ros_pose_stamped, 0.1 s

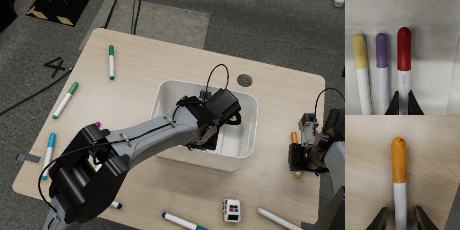R 410 -297 14, 23 4 -97, 19 -98 0, 40. L 390 -12 38, 27 4 -96, 6 -100 -3, 13. Camera 61 -35 807, 44 12 -89, 27 -96 0
right_pose: {position: {x: 0.4100, y: -0.2972, z: 0.0141}, orientation: {x: -0.989, y: -0.093, z: -0.118, w: 0.010}}
right_gripper: {position: 0.0397}
left_pose: {position: {x: 0.3899, y: -0.0116, z: 0.0380}, orientation: {x: -0.990, y: -0.028, z: -0.136, w: 0.017}}
left_gripper: {position: 0.0134}

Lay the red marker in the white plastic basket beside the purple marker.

right_pose: {position: {x: 0.4100, y: -0.2971, z: 0.0140}, orientation: {x: -0.989, y: -0.092, z: -0.118, w: 0.010}}
right_gripper: {position: 0.0395}
left_pose: {position: {x: 0.3853, y: -0.0052, z: 0.0286}, orientation: {x: -0.992, y: -0.023, z: -0.123, w: 0.025}}
left_gripper: {position: 0.0000}
